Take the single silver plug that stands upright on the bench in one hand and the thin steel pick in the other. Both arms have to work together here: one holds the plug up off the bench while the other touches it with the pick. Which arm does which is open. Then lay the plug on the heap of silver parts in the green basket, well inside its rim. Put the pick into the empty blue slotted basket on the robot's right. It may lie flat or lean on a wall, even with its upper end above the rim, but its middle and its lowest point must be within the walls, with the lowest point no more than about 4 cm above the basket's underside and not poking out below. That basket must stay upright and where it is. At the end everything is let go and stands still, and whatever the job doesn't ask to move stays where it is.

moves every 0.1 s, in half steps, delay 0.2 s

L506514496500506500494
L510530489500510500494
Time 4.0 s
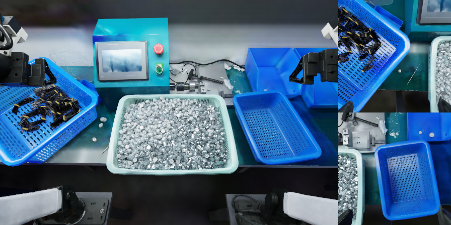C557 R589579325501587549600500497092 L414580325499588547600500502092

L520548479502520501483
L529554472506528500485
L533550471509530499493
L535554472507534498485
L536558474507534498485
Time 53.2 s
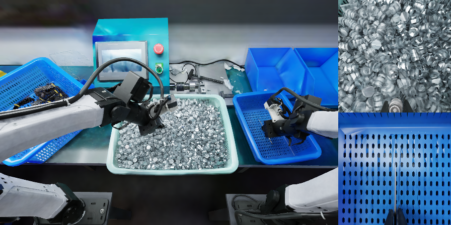C557 R600661333493589545599501513003 L494633322554582519534500406014

R499512497 L489538488
R500500500500500500498 L500500500500500500500
R500500500
L500498500
hold
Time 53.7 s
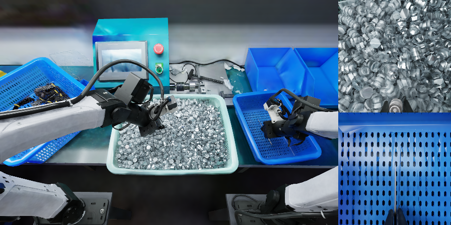C557 R600662332493589545599501513003 L494634322554582519534500406014

hold
R500498500500500500520 L500500500500500500516
R500498500500500500520 L500500500500500500516
R500496500500500500513 L500500500500500500508
R500492500
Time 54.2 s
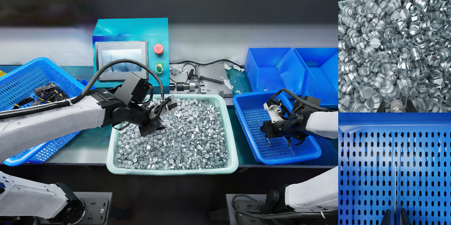C557 R600662332493589545599501513021 L494634322554582519534500406029

R500470500 L500484500
R500446500 L500468500
R506400513505500497500 L501434503
R514364528510500495500 L503406503
R516346535515500492500 L504392506508500494500
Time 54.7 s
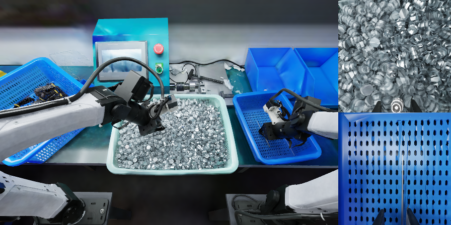C557 R598659328490591539599505513022 L493631321551584516534498406029

R515344530515500492500 L504388508511500491500
R511380525513500494500 L503422505509500492500
R511412523512500496500 L501456503508500494500
R508442515508500496500 L499480497
R506452513505500497500 L495486496
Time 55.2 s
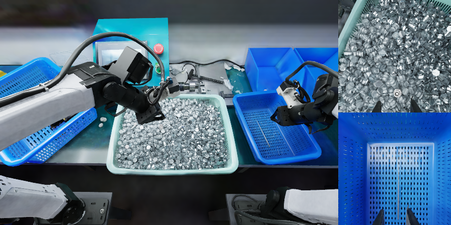C557 R599635331492590543599502513022 L494616323553583518534499406029

R506452513508500496500 L495486496
R508452515508500496500 L495486496
R506452513508500496500 L495486496
R506452513508500496500 L495486496
R506458513508500496500 L497488497
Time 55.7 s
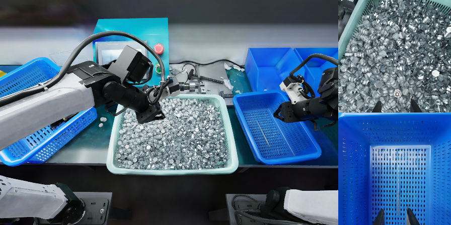C557 R599632331491590542599503513022 L494615323553583518533499406029

R506462513508500496500 L497494497
R505468510508500496500
R505470510508500496500 L498504499
R505470510508500496500 L498504499
R505470510508500496500 L498504499
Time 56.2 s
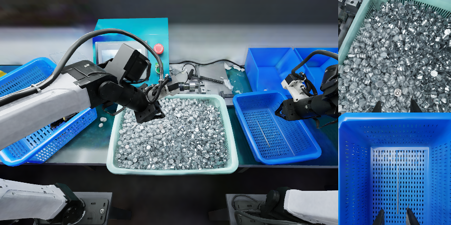C557 R599630332492590542599503513022 L494613322554582520533501406029

R505472510508500496500 L498504499
R505472510508500496500 L498504499
R504476508505500497500 L498504499
R504480508 L498504499
R504480508 L498504499
R504482508 L498504499
R503484505 L498504499
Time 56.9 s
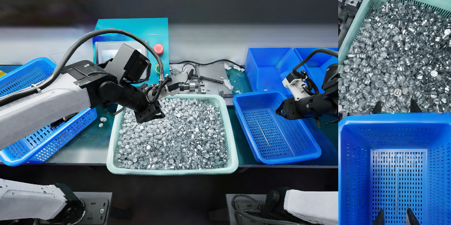C557 R599628332492590544599502513022 L494613322554582520533501406029

R503484505 L498504499
R503484505 L498504499
R503484505 L498504499
R503484505 L498504499
R504486506
R503490505 L498504499
R501494503
hold
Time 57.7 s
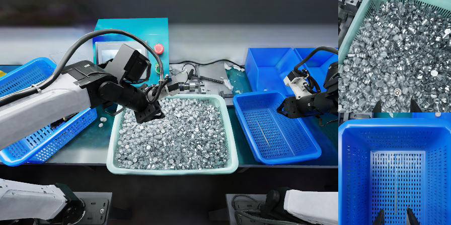C557 R600627333493589545599501513022 L494614322554582520534501406029

hold
hold
hold
hold
hold
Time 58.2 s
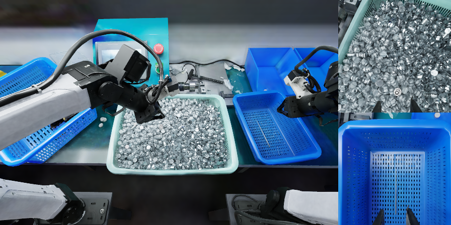C557 R600626333493589545599501513022 L494614322554582520534500406029

hold
hold
hold
hold
hold
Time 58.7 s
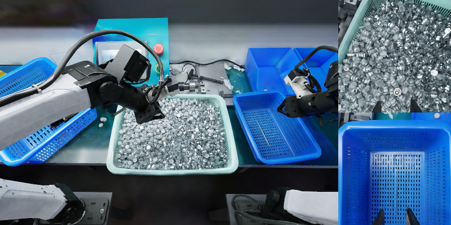C557 R600626333493589545599501513022 L494614322554582519534500406029

hold
hold
hold
hold
hold
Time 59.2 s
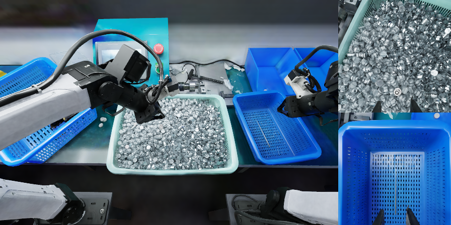C557 R600626333493589545599501513022 L494614322554582519534500406029

done
